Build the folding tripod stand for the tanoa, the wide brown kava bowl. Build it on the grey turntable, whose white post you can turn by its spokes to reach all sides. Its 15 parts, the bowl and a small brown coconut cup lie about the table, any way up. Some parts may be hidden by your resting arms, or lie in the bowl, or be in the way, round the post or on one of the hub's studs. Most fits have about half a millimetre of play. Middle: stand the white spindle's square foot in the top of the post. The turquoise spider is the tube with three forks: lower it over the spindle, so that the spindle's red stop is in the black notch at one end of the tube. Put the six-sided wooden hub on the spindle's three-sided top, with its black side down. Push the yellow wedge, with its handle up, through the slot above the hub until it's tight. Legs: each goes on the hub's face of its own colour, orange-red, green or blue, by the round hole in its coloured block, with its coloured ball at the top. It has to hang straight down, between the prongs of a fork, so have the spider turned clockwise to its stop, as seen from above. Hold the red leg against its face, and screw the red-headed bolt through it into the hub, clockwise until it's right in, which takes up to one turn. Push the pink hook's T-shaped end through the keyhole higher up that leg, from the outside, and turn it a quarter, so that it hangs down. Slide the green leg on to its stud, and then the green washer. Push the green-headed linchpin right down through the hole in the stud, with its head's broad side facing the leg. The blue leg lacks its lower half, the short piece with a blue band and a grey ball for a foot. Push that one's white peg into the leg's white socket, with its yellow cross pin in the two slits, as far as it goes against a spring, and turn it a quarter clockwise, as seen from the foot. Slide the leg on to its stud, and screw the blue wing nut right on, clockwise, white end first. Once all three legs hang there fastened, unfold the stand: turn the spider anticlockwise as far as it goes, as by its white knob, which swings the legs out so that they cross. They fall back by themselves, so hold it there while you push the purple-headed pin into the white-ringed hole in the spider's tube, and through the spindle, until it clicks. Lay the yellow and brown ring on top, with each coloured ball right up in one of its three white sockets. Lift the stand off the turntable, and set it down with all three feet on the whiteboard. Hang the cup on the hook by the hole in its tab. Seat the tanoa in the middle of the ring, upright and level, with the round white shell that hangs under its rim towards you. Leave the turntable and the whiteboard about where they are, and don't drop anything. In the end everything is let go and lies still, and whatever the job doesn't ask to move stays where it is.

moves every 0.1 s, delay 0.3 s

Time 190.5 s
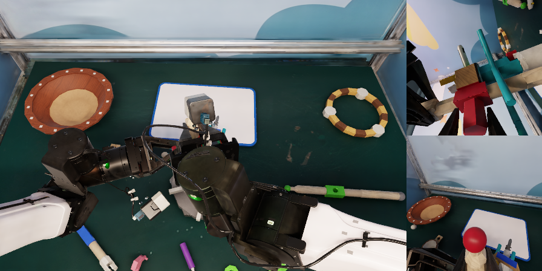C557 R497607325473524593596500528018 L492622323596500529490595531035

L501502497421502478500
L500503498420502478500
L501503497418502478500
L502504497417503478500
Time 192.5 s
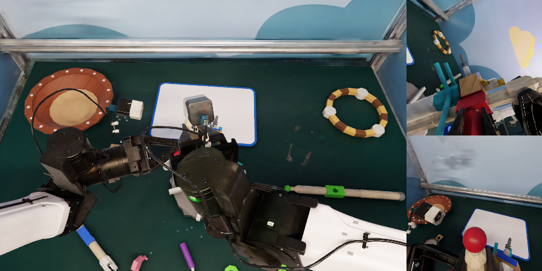C557 R496607324473524593596500528018 L491624324595500530512408462021

L503502494500504501490
L503502494500503501490
L503502494500503501490
L503502494500503501490
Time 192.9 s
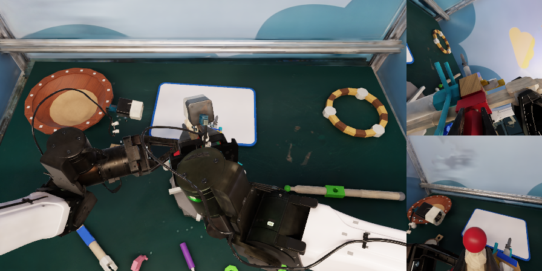C557 R496607324473524593596500528018 L491624324595500530512408463021

L503502494500503501490
L503502494500503501490
L503502494500503501490
L503502494499503500490
L503502494499503500490
L503502494499503500490
L502502494499503500490
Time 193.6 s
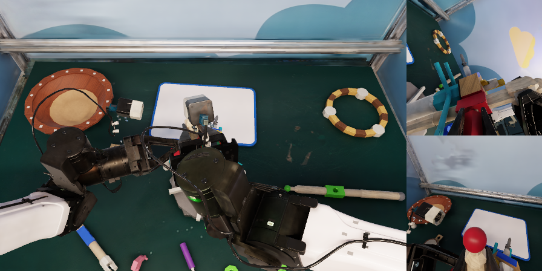C557 R496607324473524593596500528018 L491624324595500530512408462021

L503502495499503500506
L504502495499503500500
L504502495519503506500
L504502495539503512500
L503503495555502516500
L502504495562502519500
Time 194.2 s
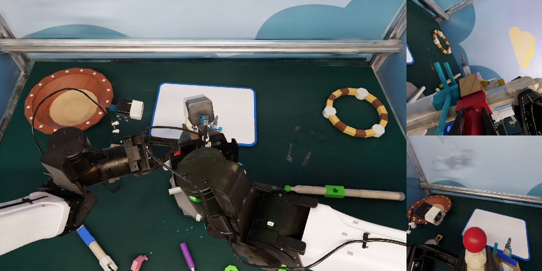C557 R496607324473524593596500528018 L491623324595500530512409461022

L502505495566501520500
L501507496567501521500
L500509498568500521500
L500510499568499521500
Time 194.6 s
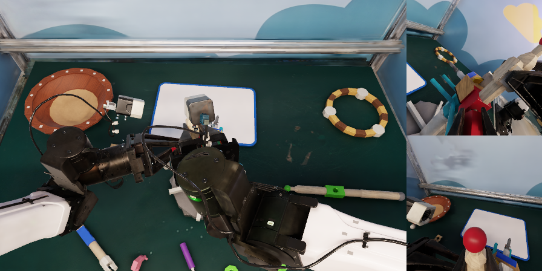C557 R497607325473524593596500527018 L492622324596499529523441422022

L499511501568498521500
R498500499 L498511503568497521500
R498500498 L497511505568496521500
R498501498 L496511507568495520500
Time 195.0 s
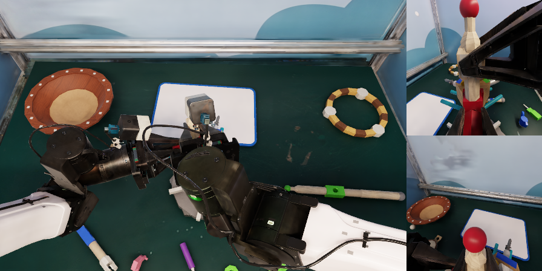C557 R497607325474524593596500527018 L493621322597498526526509404022

R498501498 L495510508568494520500
R498501498 L494509510568493519500
R498501499 L493508511549493514500
L493506512530493508500
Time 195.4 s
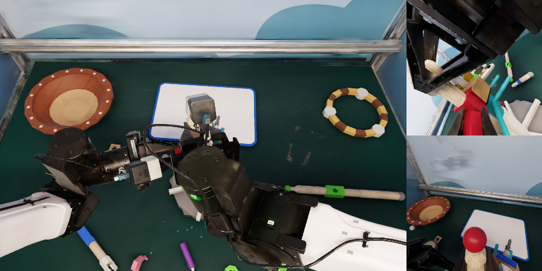C557 R497607325474524594596500527018 L494621321597499522516572432021

L492505513515493504500
L492504513507493502500
L492504513503493501500
L492503513501493500500
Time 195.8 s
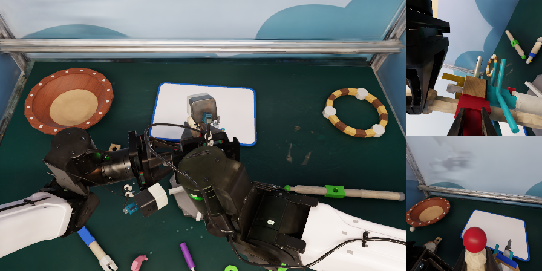C557 R497607325474523594597501526018 L494622320598501521505596472021

L493503513500493500500
L493503512499493500500
L494503511498493500500
L495502510498494500500
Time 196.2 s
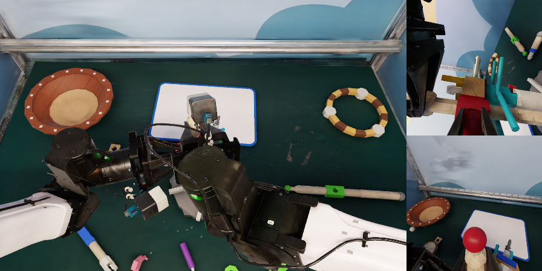C557 R497607325474523594597501526018 L494622320598501521504597478021

L495502510498494500500
L496502509498495500500
L496502509498495500500
L496502509498495500500
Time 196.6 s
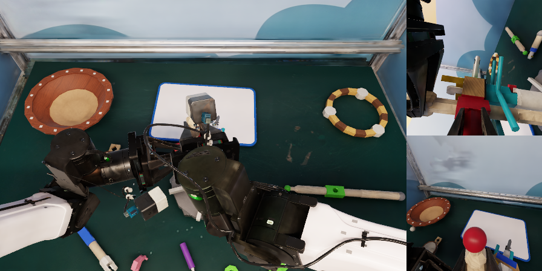C557 R497607325474523594596501527018 L494622320598500522504598479021

L496502509498495500500
L496502509498495500500
L496502508498495500500
L497502508498495500500
L497502508498495500500
L497502508498495500500
L497502508498495500500
L497502508498495500500
L497502508498496500500
L497502508498496500500
L497502508498496500514
L497502508499495500514
L499500504499498500510
R503500501 L508497487501507500500
R503500501 L511495482502510500500
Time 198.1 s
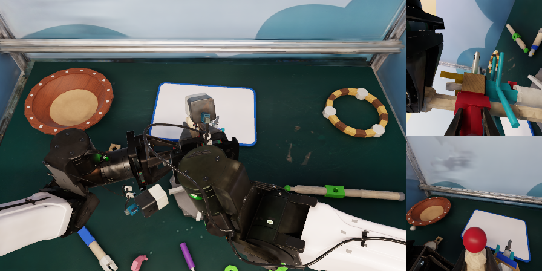C557 R496607325473524593596501528018 L492623323596501528506597477030

R503500501 L511495482502510500500
R503500501 L509495483483509494500
R503500501 L507496486464508488500
R503500501 L504497490447507483500
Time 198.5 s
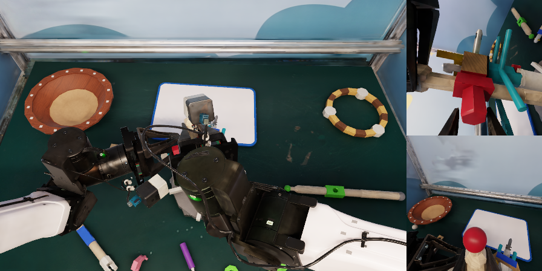C557 R496607325472524593596501528018 L490624327594502535507597476035

R503500501 L503498492438506481500
L503500492432506480500
R501502501 L504500492427505478500
R502502501 L505498492440505482500
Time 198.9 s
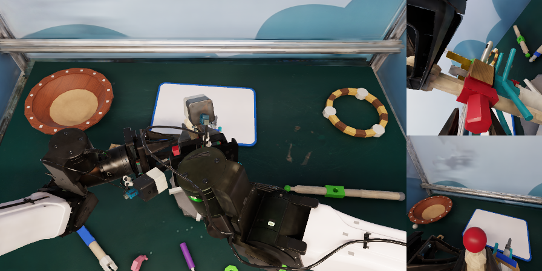C557 R496606324472524593596501529018 L491623325595501532516585450035

R502502500501503499490 L506496493455504486500
R500502498 L504493495472503490500
R499502498 L502491497485502493500
R499502498 L501490498492501494500
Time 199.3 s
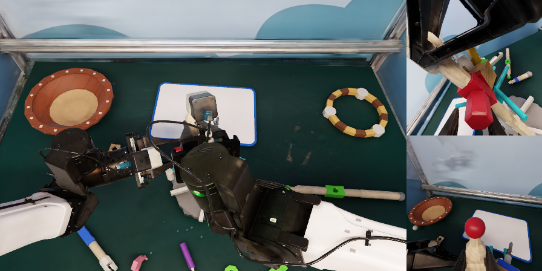C557 R497606325472524593596502528018 L492625324596503529524547415035

R499502498 L501489498496501495500
R499502499 L501489498498501495500
R499502499 L501488499500501496500
R499502499 L501488499501501496500
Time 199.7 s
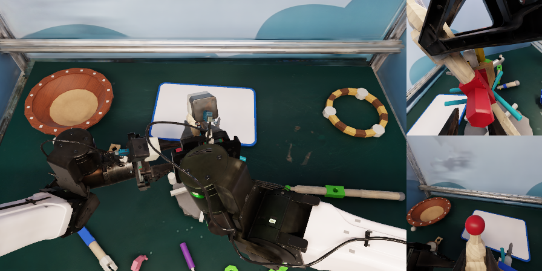C557 R497606325474524594596501527018 L493626323596504527525530408035

R499502499 L501488500503501497500
R499502500 L500488500504500497500
R499503500 L500488501505500498500
R499503499 L500488501506500498500
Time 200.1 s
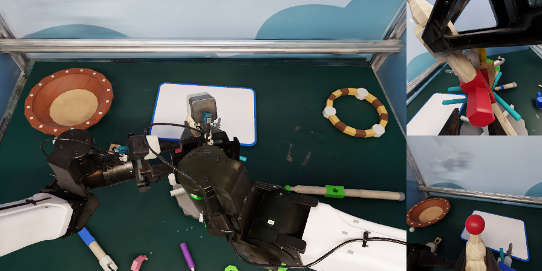C557 R497606325475523594597501526018 L493627323596504527525525406035

R499502500 L500488501506500498500
R499502500 L500489501506500498500
R499502500 L500489501506500498465
R499502499 L500489501506500498465
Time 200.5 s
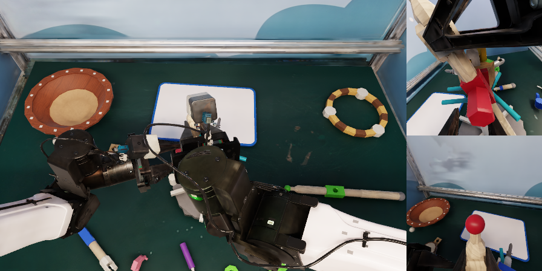C557 R497606325475523594597501526018 L493627322596504527525523406035

R498502499 L498486507507497498484
R498502499 L498486507507497498485
R498502499 L498486506507497498485
R498502499 L499487506507497498490
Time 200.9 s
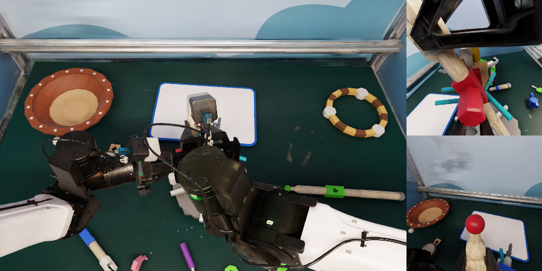C557 R497606325475522594597501525018 L494628321597504524522522405017

R498502498 L499487506507498498490
R498502498 L499487505507498498490
R498502499 L500487505507498498490
R498502499 L500487505507498498490
R498502499 L499487505507498498490
R498502498 L500487505507498498490
R498502499 L500487505507498498490
R498502499 L500488505506498498490
R498502499 L500488505506498498490
R498502498 L500488504506498498490
R498502498 L500488504506498498490
R498502499 L500488504506498498490
R498502498 L500488504506498498490
R498502498 L500488504505499498490
R498502498 L499488503505499498490
R497503498 L499489503505499498490
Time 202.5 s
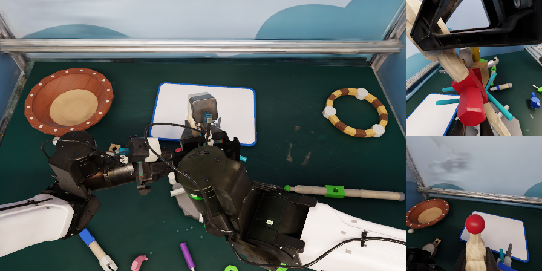C557 R498606326476522594597501525018 L494627321597504524523523405016

R497503497499497499490 L499489502505499498490
R497503497499497499490 L499489502505499498490
R497503497498497499490 L499489502505499498490
R497503497498497499490 L499489502504499497490
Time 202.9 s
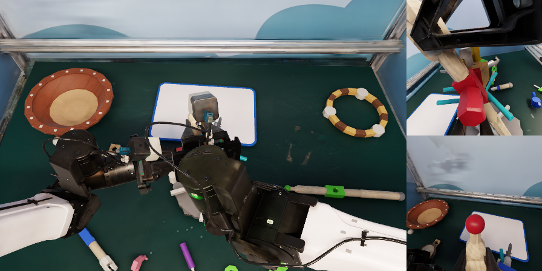C557 R498606326476522595597502524018 L494627321597505524523523405016

R496503497498497499490 L499489501504499497490
R496503497498497499490 L499489501504499497490
R496503497498497499490 L499489501504499497490
R496503497498497499490 L499489501504499497490
R496503497498497499490 L499489501504499497517
R496503497498497499490 L499489500504500497517
R496503497498497499490 L495489499504500498514
R496503497498497499490 L494492491503504498500
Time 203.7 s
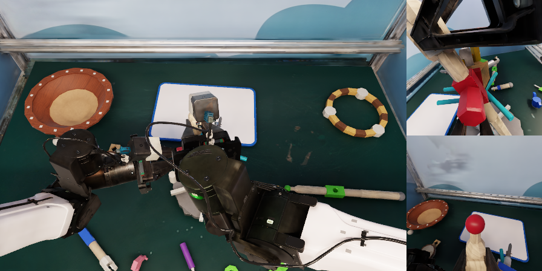C557 R498606326476522595597502524018 L494627321597505524523524406017

R496503497498497499490 L490492490503504498500
R496503497498497499490 L485492488503504498500
R496503497498497498490 L481492487502504498500
R497503497498498498490 L477493486502504498500
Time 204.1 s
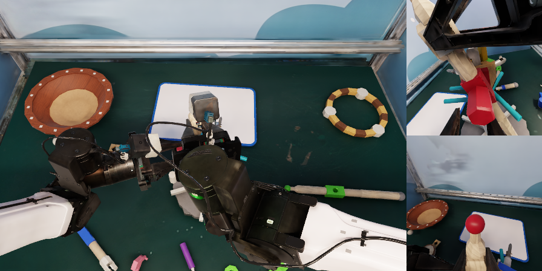C557 R498606326476522595597502524018 L493627323596504528526525407033

R498503497499498498490 L476493485502503498500
R500503498499499497490 L479494486502502498500
R502504499499500496490 L479494487502501498500
R505504500499501495490 L479495489502500498500
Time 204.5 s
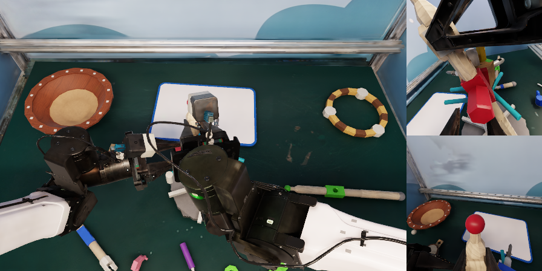C557 R497606326474522594596504526018 L491626323597504526524525406033

R506504500499502495490 L477495489502500498500
R507504501499502494490 L476495489502500498500
R508504502499503494490 L476496490502499498500
R510504503500503493490 L479496492502499498500
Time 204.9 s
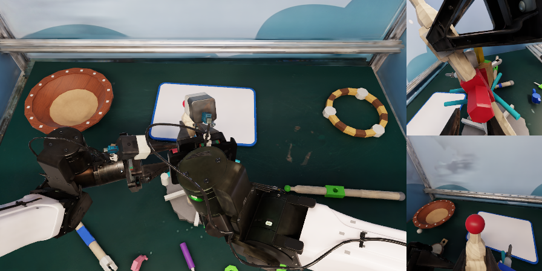C557 R495606325471522593596506529018 L489626322597504525523525406033

R511504503500503493490 L483497493502499498500
R511504502500503492490 L485498493
R511504502499503492490 L486498493
R511504502499503492490 L487499493
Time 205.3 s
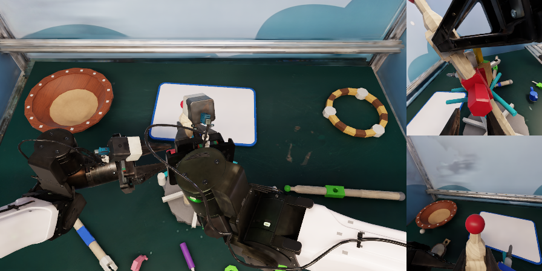C557 R494606324470521593595508529018 L486625321597504525523526406033

R511504502499503492490 L487499494
R511504502499503492490 L487499494
R511504502499503492490 L487500494
R511504502499503492490 L488500494
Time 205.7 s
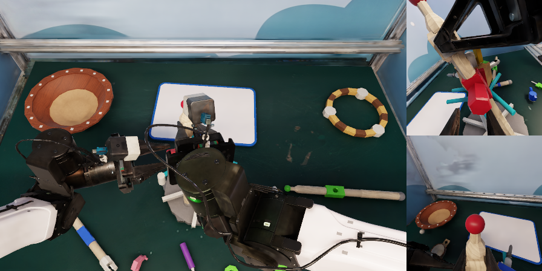C557 R494606325470521593595508529018 L486625321597503524523526406033

R511504502499503492490 L488500494
R511504502499503492490 L488499494
R511504502499503492490 L488500494
R511504502499503492490 L488500494
R511504502499503492490 L488500494
R511504502499503492540 L488500494
R512505502499503492540 L487500494
R512503496499503493540 L489500493
R513496493500504497514 L496508487498503500500
R520491493501506499509 L506536484486508504500
R522488493502508501500 L509561489474509507500
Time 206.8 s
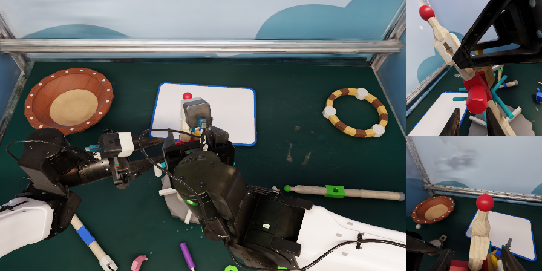C557 R494608323470524592595502531058 L482618323595498531530533411033

R522487494502508502500 L509563491472508508500
R519487496502508503500 L507551492476507507500
R515488497502506505500 L504536495481505505500
R509489495501503506500 L502526498485503504500
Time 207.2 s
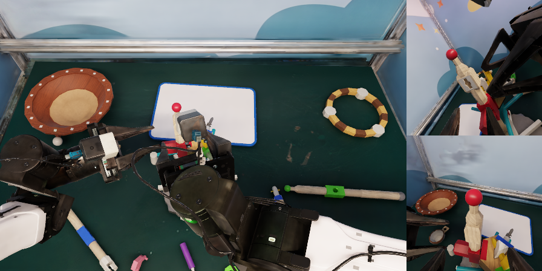C557 R495608318469527591594497533068 L481613321595491531532543416033

R505489493501501507500 L501522499487501503500
R503488493501501507500 L500517500489500503500
R503488494501501508500 L500514501491499502500
R502489497501501508500 L500510502493499502500
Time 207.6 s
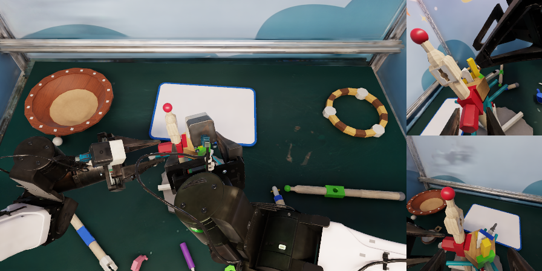C557 R499607316474526593596494528069 L482620320596496526526535410033

R502490500500501508500 L500507501494499501500
R502491501500501507500 L500507501494500501500
R502490501500501507500 L500506501495500501500
R501489501501501508500 L500505500495500501500
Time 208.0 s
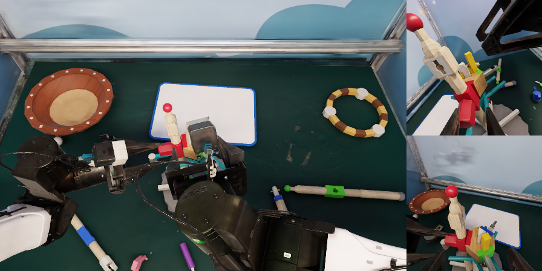C557 R499607314474526593596494528069 L482622320596499527526532409033

R501488502501501508500 L500505501496500501500
R500489502501501508500 L500504500497500500500
R499491502501500506500 L500504500
R499494502501500504500 L500504500
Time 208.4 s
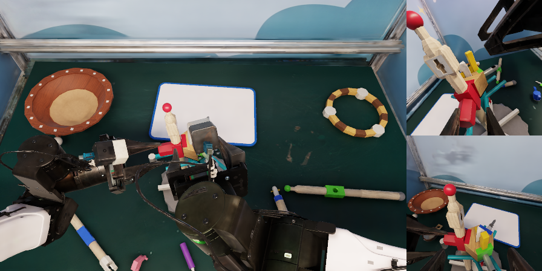C557 R500607314475526593596495528069 L482622320596499527526531409033

R499496502 L500504500
R499498501 L500504500
L500504500
L500503500
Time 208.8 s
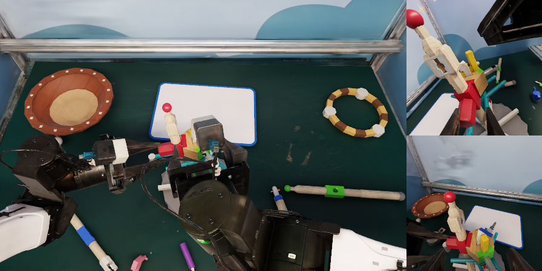C557 R500605314474524593596499527069 L482622320596500527526531408033

L500503499
L500503499
L500503499
L500503499
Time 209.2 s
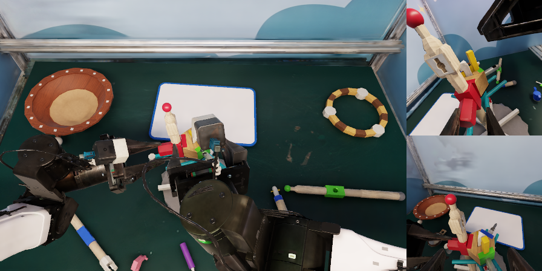C557 R499604314473523594596501527069 L482622320596499527526530408033

L500503499
L500503499
L500502499
L497502498
L494502496498501501500
L495502496
L493502495
L493498494
L495483499509501499500
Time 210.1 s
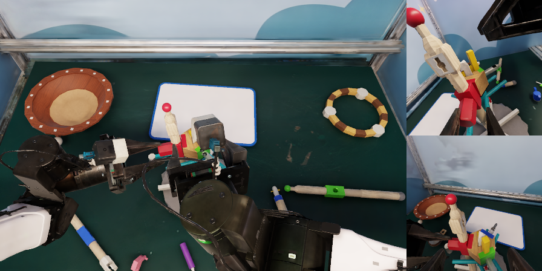C557 R499604314473523593596501528069 L481623320596500528527529408033

L493473503514499498500
L492470503516499498500
L492469503517499498500
L495468503518499498500
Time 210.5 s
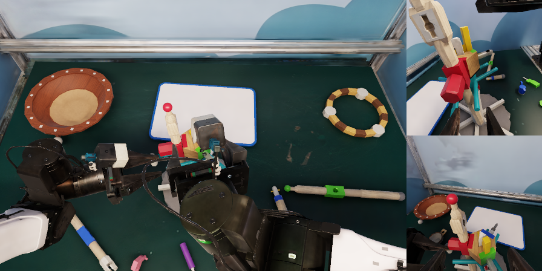C557 R499604314473523593596501528069 L480631318597507525524515404033

L497467503519499498500
L498468503519499498500
L498467503519499498500
L498467504519499498500
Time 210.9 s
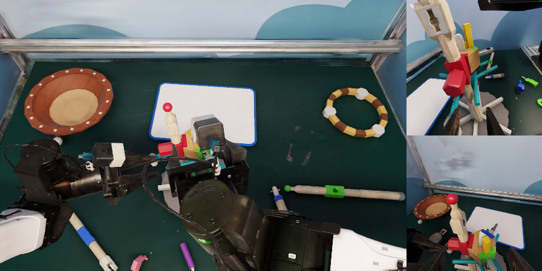C557 R499604314473523593596501528069 L479631317596507526525512404033

L498469504518499498500
L499475505516499498500
L500481504512500498500
L500487503509500499500
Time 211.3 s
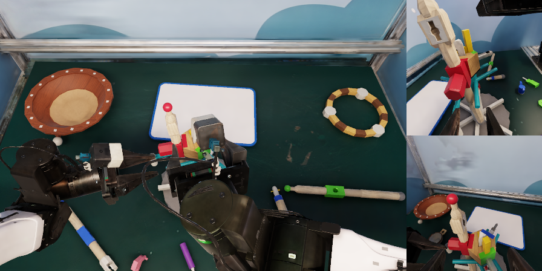C557 R499604314473523593596501528069 L478629317596505526525516405033

L500493502505500499500
L500498502
hold
L500503501
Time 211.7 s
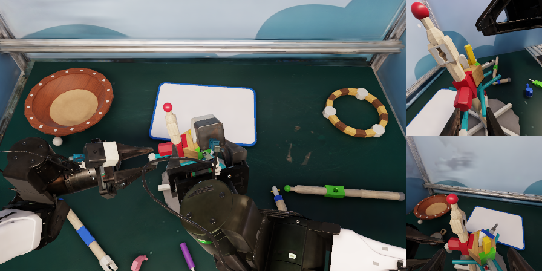C557 R499604314473523593596501528069 L478623318596501527525527407033

L500504501
L500504501
L500503501
L500502500
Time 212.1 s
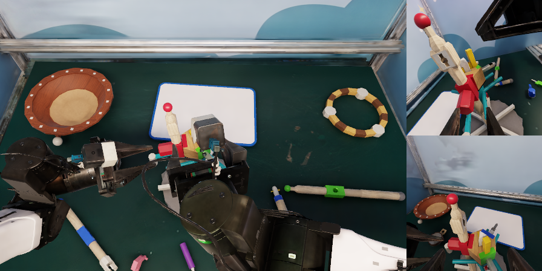C557 R499604314473523593596500528069 L478622318596500527526530408033

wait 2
R505500503497495495500
R509500506495490489500
R521493511494485486500
R529485512494482486500
